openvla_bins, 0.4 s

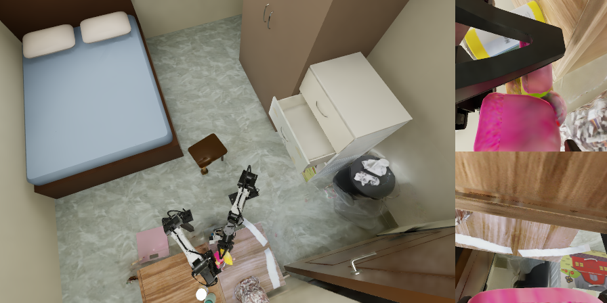R -70 653 1375, 37 28 89, -48 -76 44, 85. L -29 615 1363, -26 95 -16, 41 26 87, 43. Camera 1778, 0 -40 -92

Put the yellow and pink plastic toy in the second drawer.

129 128 127 127 129 128 134 129 128 128 125 127 128 0
